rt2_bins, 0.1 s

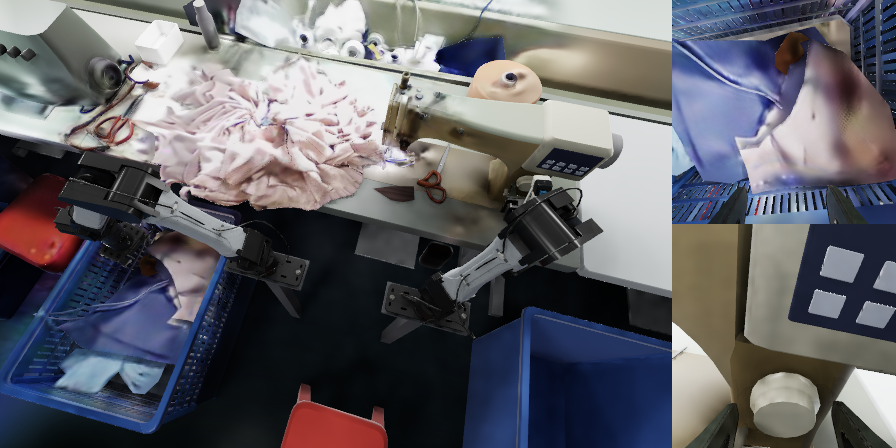R 340 -392 115, 100 1 -6, 2 -98 21, 66. L -43 621 -69, -2 18 -98, 99 -14 -4, 54. Camera -206 -34 833, 40 11 -91, 26 -97 0

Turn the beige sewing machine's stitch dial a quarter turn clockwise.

0 128 128 128 128 128 128 81 128 128 128 128 128 128 102
